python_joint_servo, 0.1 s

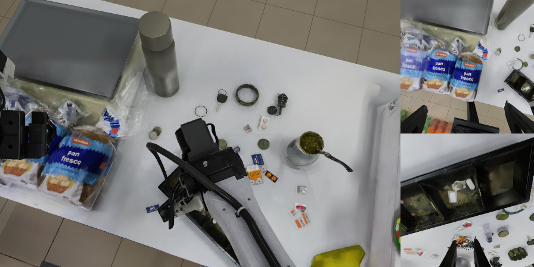R joints 39 109 82 -58 6 -98, 303 11 86, 14 -2 -99, 68 73 8, 19. L joints 28 79 98 -85 7 12, 254 323 309, 42 9 -90, 25 -97 2, 92. Camera 153 -4 782, 35 11 -93, 30 -96 0
right.servo_j([0.677, 1.898, 1.438, -1.017, 0.110, -1.715])
right.gripper.move(0.019)
left.servo_j([0.484, 1.371, 1.711, -1.489, 0.121, 0.208])
left.gripper.move(0.092)

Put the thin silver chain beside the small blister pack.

right.servo_j([0.592, 1.943, 1.534, -1.057, 0.057, -1.575])
right.gripper.move(0.012)
